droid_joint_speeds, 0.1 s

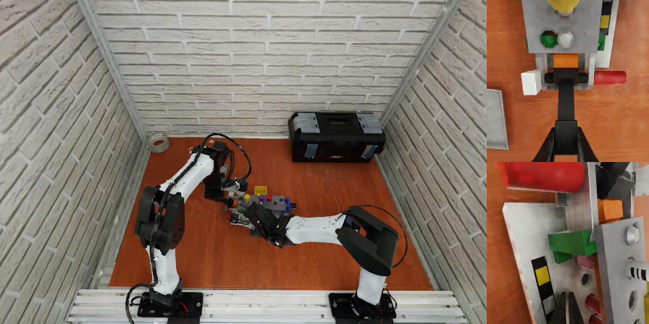R joints 58 108 57 -1 24 -36, 296 35 38, 64 26 -72, 77 -18 61, 3. L joints -20 109 91 -70 4 71, 339 171 108, 0 -7 -100, -100 2 0, 20. Camera -118 80 895, 62 0 -78, 0 -100 1

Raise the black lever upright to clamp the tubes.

[0.01, 0.00, -0.03, 0.07, 0.04, -0.02, 0.97, 0.02, -0.02, -0.03, 0.03, 0.02, 0.02, 0.83]
